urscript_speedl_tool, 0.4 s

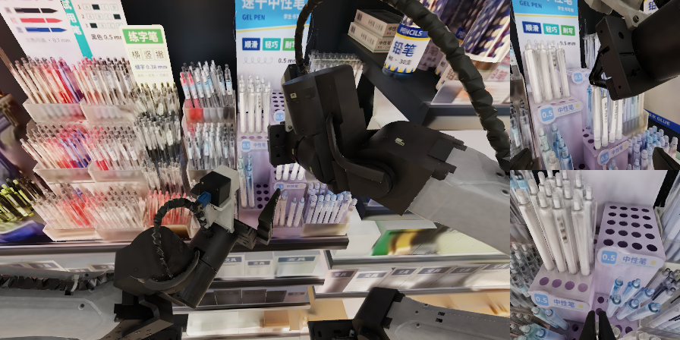R 61 256 373, -18 41 89, 98 -2 21, 5. L -1 295 273, 48 -20 85, 87 2 -49, 93. Camera 544, 1 69 72, 100 -2 0

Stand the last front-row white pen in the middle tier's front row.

speedl(in_tool([-0.026, 0.002, 0.015, 0.01, -0.02, 0.02]), a=5) # right
rq_move(255) # right
speedl(in_tool([0.000, 0.000, 0.000, 0.00, 0.00, 0.00]), a=5) # left
rq_move(0) # left
